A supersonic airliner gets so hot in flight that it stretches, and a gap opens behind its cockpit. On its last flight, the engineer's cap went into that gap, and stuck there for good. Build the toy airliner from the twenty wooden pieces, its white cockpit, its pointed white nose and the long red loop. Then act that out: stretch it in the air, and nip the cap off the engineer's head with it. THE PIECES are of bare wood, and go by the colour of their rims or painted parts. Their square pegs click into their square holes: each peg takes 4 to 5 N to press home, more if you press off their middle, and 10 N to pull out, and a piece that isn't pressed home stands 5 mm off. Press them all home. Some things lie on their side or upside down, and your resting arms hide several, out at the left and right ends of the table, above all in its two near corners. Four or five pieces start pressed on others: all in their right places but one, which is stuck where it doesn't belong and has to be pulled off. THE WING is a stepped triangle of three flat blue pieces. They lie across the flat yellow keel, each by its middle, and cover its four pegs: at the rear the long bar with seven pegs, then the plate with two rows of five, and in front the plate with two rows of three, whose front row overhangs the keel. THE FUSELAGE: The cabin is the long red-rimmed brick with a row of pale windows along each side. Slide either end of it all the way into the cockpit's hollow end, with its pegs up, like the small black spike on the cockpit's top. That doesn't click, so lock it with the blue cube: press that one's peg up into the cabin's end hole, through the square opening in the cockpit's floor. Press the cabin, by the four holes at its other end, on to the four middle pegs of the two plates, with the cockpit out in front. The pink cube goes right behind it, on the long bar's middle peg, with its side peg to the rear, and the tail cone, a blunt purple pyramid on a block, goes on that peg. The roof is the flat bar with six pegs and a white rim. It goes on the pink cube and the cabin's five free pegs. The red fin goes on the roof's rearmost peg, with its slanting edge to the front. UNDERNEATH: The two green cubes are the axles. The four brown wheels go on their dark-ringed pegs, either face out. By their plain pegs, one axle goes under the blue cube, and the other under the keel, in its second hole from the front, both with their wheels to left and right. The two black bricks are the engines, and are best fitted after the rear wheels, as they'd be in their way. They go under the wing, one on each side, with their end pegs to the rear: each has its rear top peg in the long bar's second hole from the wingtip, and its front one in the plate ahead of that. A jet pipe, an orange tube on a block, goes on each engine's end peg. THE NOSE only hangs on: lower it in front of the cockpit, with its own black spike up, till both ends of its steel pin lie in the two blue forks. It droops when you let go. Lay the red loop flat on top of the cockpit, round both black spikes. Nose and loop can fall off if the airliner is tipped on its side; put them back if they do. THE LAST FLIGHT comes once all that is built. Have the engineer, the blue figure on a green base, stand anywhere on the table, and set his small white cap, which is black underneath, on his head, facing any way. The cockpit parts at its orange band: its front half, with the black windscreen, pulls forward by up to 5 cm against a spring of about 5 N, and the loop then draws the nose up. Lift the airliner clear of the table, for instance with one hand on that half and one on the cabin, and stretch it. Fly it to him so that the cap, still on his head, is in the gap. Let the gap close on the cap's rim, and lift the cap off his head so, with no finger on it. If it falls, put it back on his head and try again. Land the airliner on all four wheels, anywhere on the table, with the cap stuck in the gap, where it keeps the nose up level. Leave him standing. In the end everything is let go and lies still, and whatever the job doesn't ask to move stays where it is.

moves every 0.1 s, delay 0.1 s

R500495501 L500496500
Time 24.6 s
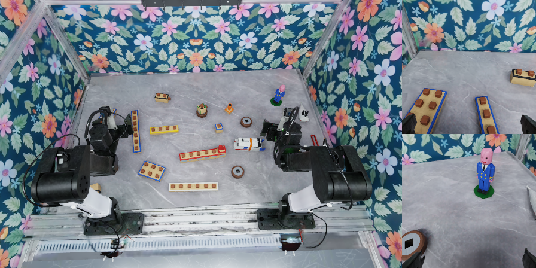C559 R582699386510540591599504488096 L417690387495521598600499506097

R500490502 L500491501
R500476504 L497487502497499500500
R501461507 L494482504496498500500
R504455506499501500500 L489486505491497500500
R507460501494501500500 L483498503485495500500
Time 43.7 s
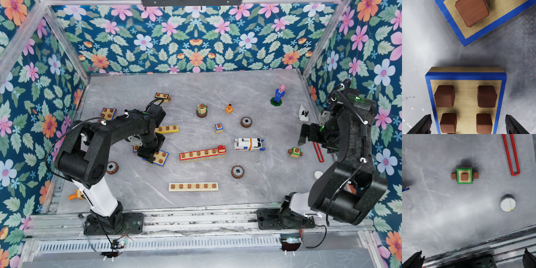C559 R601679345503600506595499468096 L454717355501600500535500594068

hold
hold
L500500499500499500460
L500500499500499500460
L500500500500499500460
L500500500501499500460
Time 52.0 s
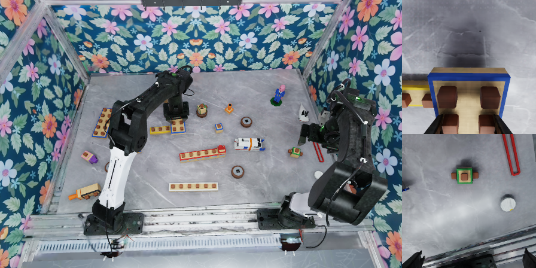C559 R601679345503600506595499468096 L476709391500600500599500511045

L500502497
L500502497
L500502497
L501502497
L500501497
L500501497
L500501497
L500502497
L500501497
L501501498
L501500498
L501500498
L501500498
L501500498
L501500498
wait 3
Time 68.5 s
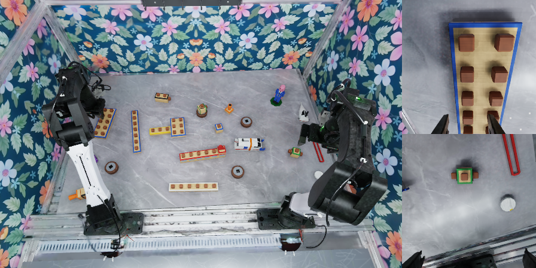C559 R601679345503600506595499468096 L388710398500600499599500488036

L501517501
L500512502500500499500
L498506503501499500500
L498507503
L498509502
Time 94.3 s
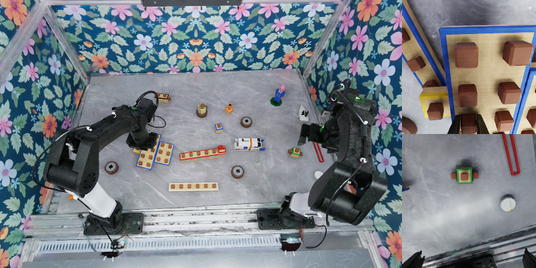C559 R601679345503600506595499468096 L445708358495600508598507480016

L500505497497500499518
L495505497497499501500
L496505497497499501500
L496505497497499501500
L496505497497499501500
L496505497497499501500
L496505497497499501500
L496505497497499501500
L497505498497499501500
L497505498
L497505498
L497506498498499505500
L497507498499498510500
L496507498500498514500
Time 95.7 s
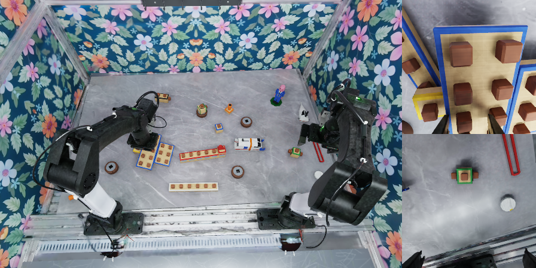C559 R601679345503600506595499468096 L446708358496600508598506480035

L493507499500497518500
L493506499499497514500
L494505499498498509500
L496505498498498504500
L496505497498499503500
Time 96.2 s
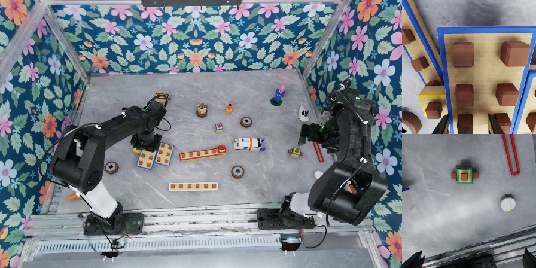C559 R601679345503600506595499468096 L446709359482598510596520482035

L497505497497499503500
L497505497497499503500
L497504497497500502500
L497504497497500502500
L497504497497500502500
L497504497497500502500
L497504497497500502465
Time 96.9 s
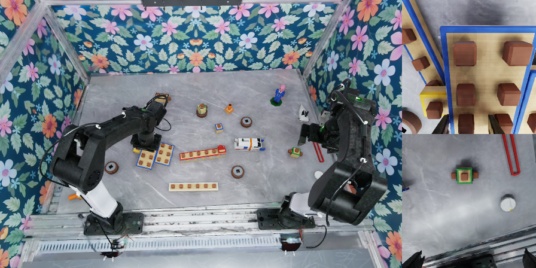C559 R601679345503600506595499468096 L446709359481598510596520482035

L497504497497500502465
L499503496497500501485
L499503495497500501487
L499503495497500501487
L499503495497500501487
L499503495497500501490
L499503495497500501490
L499503495497500501490
L499503495497500501490
L499503495497500501490
L499503495497500501490
L499503495497500501490
L499503495497500501490
L500495497498500500490
L500487499499500500490
L500481497499498498490
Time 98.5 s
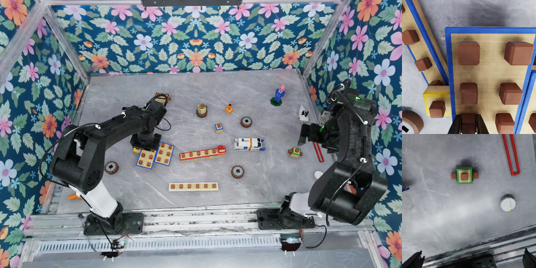C559 R601679345503600506595499468096 L445709359480597510596522483014

L501474497499496497490
L502475493499493493490
L502476488500491490490
L506483486501488485490
L510489486503486481490
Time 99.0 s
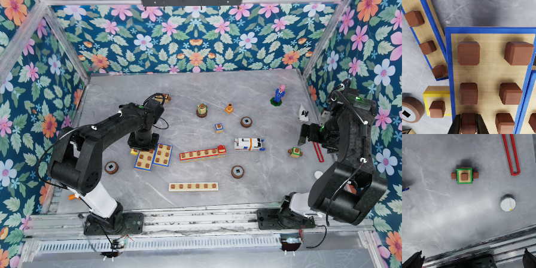C559 R601679345503600506595499468096 L444705355483598505598518488014

L512501486502486481490
L514507490502488482490
L514510497502491486490
L512508503503495489490
L511505507503497492490
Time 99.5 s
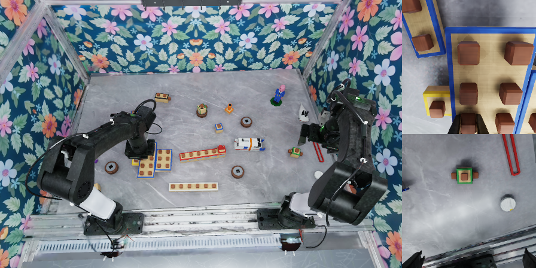C559 R601679345503600506595499468096 L445710348496600500600504503014

L509504507503498494490
L508504506502498495490
L507505504501499496490
L506504504501499496490
L506503505502501496490
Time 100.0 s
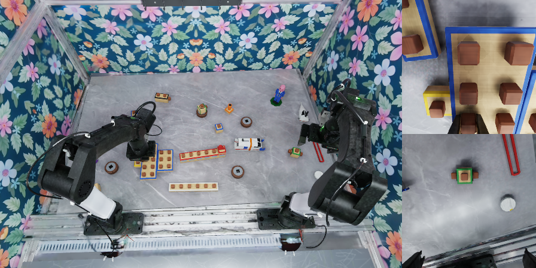C559 R601679345503600506595499468096 L446712348499600500600501505014

L507504506503502497490
L507505506503502497490
L507506506503502498490
L506506506503502497490
L506506506503502497490
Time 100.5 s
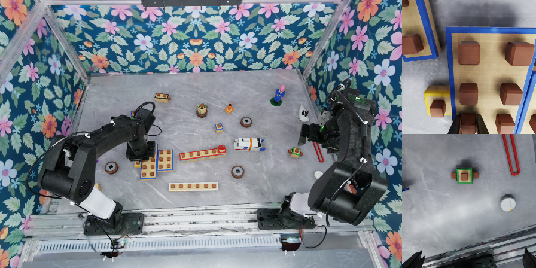C559 R601679345503600506595499468096 L445713348499600500600501506014

L506506506503502497490
L507506506503502497490
L507506506503502497490
L507505506503502497490
L506505506503502497490
L506505506503502497490
L507506506503502497490
L507505506503502497490
L505505503501501498522
L503503501500501498522
L501502499498500499518
L503500496497500498500
L505500497497501498500
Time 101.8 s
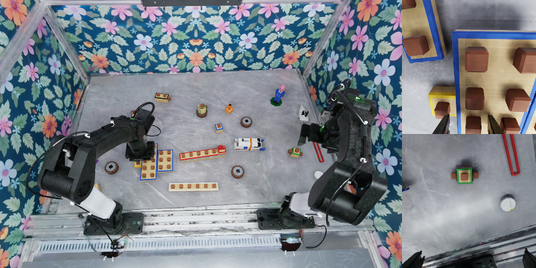C559 R601679345503600506595499468096 L444713348498600501600502506034

L505501497497501497500
L505500497497501497500
L505500497497501497500
L506501497497501497500
L506500497497501497500
L506500497497501497500
L506500497497501497500
L507491500499501497500
L508483503502501496500
L506476505502503496500
L504470509503504496500
L503472513501509497540
L500478513498514498540
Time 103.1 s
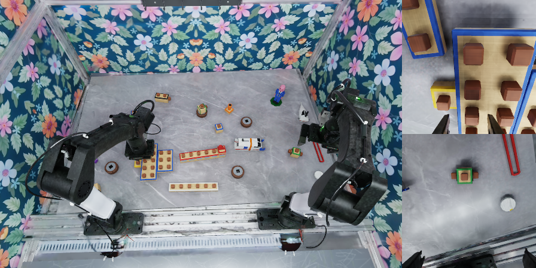C559 R601679345503600506595499468096 L445710348498600500600502505044

L497485516497520499540
L495491518497525499523
L494493521498528498513
L494491524499530497500
L495491525500531496500
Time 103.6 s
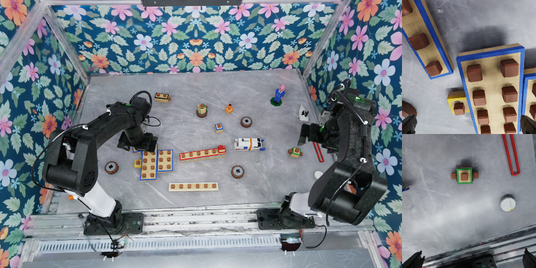C559 R601679345503600506595499468096 L442706355498600497599502483096

L496492525500532495500
L496493525500532496500
L495493525500533496500
L495492526501533496500
L494492526501533496500
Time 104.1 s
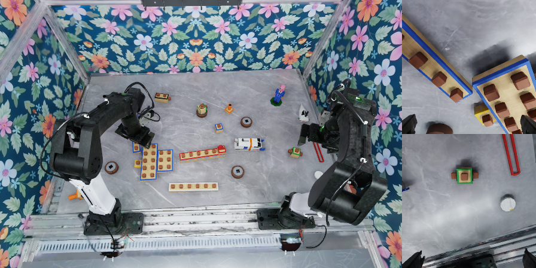C559 R601679345503600506595499468096 L437706365498600497587500451096

L495491527501532496500
L496491527501532496500
L496492526500532496500
L495492525500532496500
L495493524500532496500
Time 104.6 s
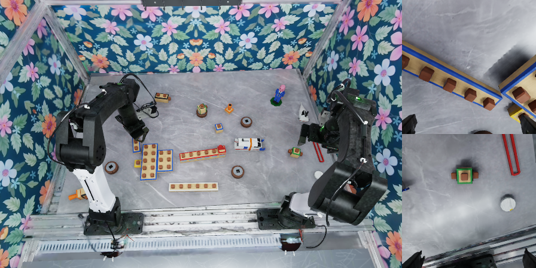C559 R601679345503600506595499468096 L433705375498600497565499424096

L494493523500532496500
L495495522500531496500
L495497519500528496500
L498497513500523496500
L500500510500519497500
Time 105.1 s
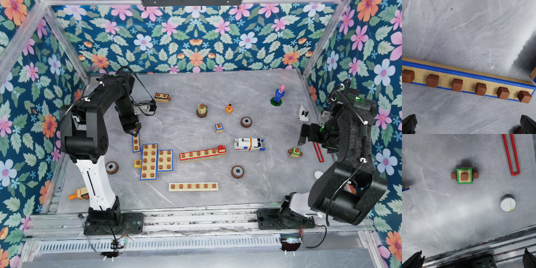C559 R601679345503600506595499468096 L429705384498600497537498407096

L502501508500515498500
L502501508501512498500
L502502507501509498500
L502503508502507498500
L502503508502505498500
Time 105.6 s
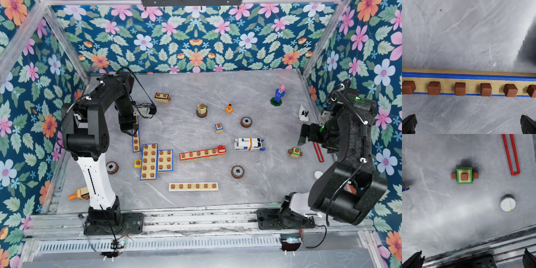C559 R601679345503600506595499468096 L428706385498600496523496403096

L501504507502503498500
L501504505501503498500
L501504504501502498500
L502504503
L502503502
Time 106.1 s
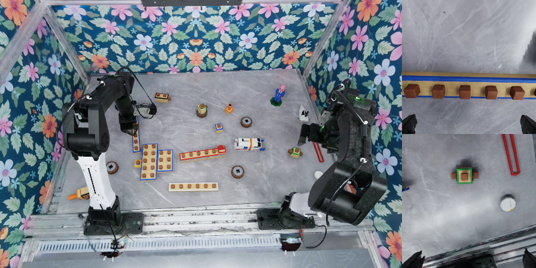C559 R601679345503600506595499468096 L428708386498600497521498402096

L502502502
L502501502
L502501502
L502501502
L502501502
L502501502
L502501502
L502501502
L502500502
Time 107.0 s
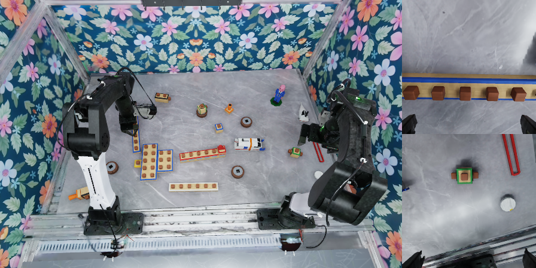C559 R601679345503600506595499468096 L428708386498600497521498402096

L502499501
L502498502
L502498502
L502498502
L502498502
L502498502
L502498502
L502498502
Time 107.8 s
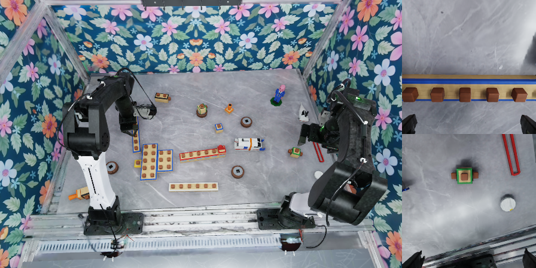C559 R601679345503600506595499468096 L428709386499600497520497402096

L502498502
L501498502
L501498502
L500498502
L500498502
L500498501
L500498501
L500497502
L500494504503500501500
L501492504504501501500
L500493503503501501500
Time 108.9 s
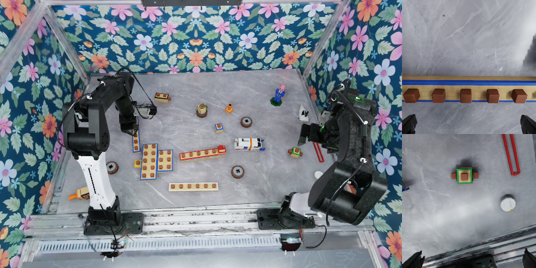C559 R601679345503600506595499468096 L428708387500600498520498402096

L500493502
L500493502
L500493501
L500493501
L500493501
L500493501
L500493501
L500493501
L500493501
L500493501
L500494501
L499495501
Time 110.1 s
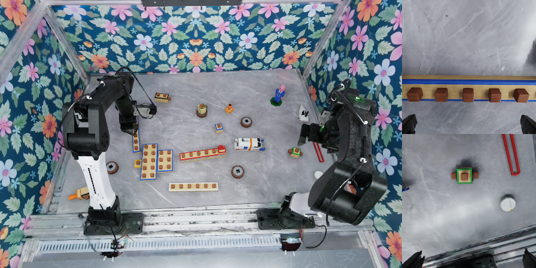C559 R601679345503600506595499468096 L428708387500600499520499402096

L499497501
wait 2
L502508500499501499500
L503515499499502499500
L503520499498502498500
L503524497497502498500
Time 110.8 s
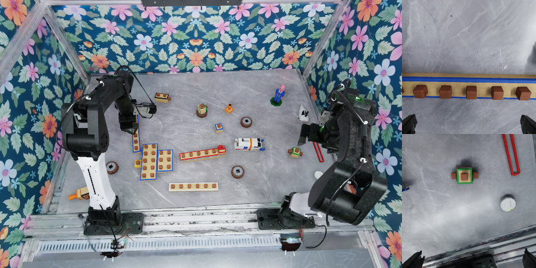C559 R601679345503600506595499468096 L428707388499600501519501402096

L502525496497501498500
L503526496497501498500
L503524495496500498500
L502520496497500499500
L501518497497499500500
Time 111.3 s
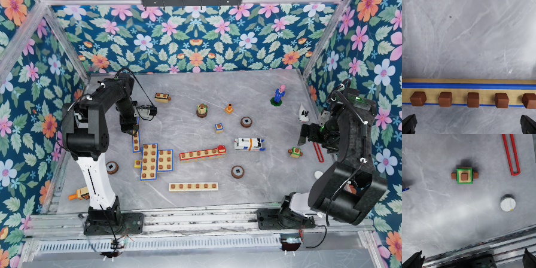C559 R601679345503600506595499468096 L428710388500600503517503402096

L501520495496499500500
L501521495496499500500
L500523494495499500500
L500523493495499500500
L500523493495499500500
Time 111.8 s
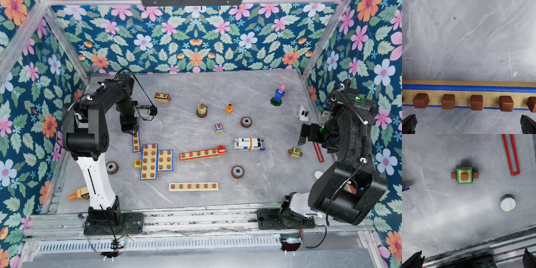C559 R601679345503600506595499468096 L428711389500600504517504402096

L500523493495499500500
L500522493495499500500
L500521493495499500500
L500521492494499500500
L500520492494499500500
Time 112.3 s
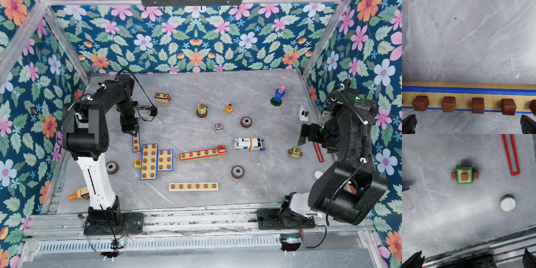C559 R601679345503600506595499468096 L428712389500600505517505402096

L500520492494499500500
L500520492494499500500
L500520492494499500500
L500520492494499500500
L500517493495499500500
L500510495497499500500
L500502499
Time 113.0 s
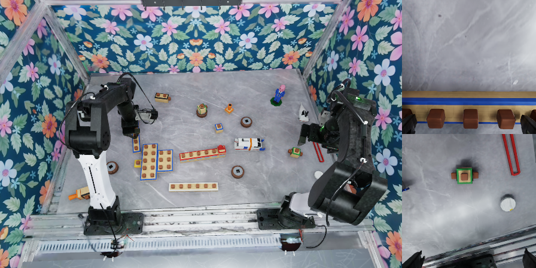C559 R601679345503600506595499468096 L428716387499600500517500402096

hold
hold
L501499501500499500460
L501499501500499500460
L500499500500499500460
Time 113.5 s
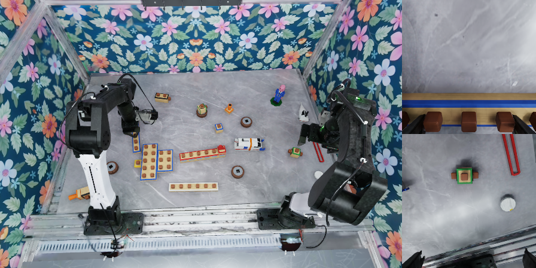C559 R601679345503600506595499468096 L428717387499600500518500402077

L500499501500499500460
L500499501500499500460
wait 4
L500488504503499499490
L500476507505500499490
L501466506505500499490
L502457504505500499490
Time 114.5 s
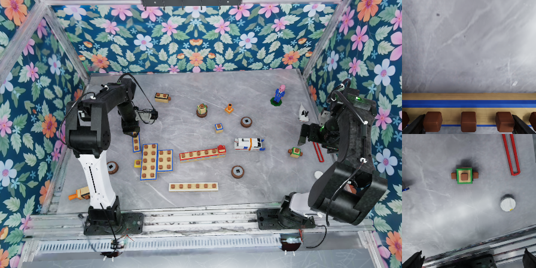C559 R601679345503600506595499468096 L428716388499600500519500402077

L504453489503503499490
L507452474501505500490
L508457461502506500490
L510467453502507500490
L508478459502506500490
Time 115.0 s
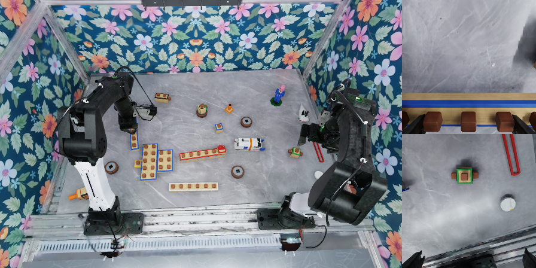C559 R601679345503600506595499468096 L430704382500600502517502401077

L506485462502506500490
L505490463503506499490
L506492457503507499490
L505490471504506499490
L506490473505505500490
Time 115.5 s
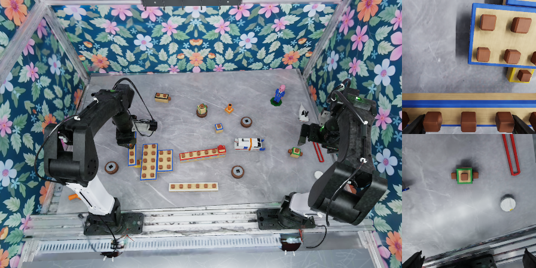C559 R601679345503600506595499468096 L432701364499600499512500401077

L505494472505504500490
L503498465504504501490
L502495477504502500490
L501498485505502500490
L501502488504502500490
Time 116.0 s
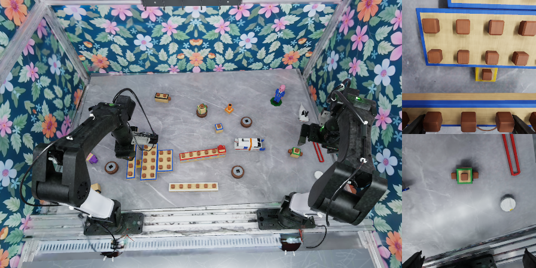C559 R601679345503600506595499468096 L434701353499600501507501400077

L501505484503502500490
L501501490504502500490
L501501496504501500490
L501503499503501499490
L501505499501501499490
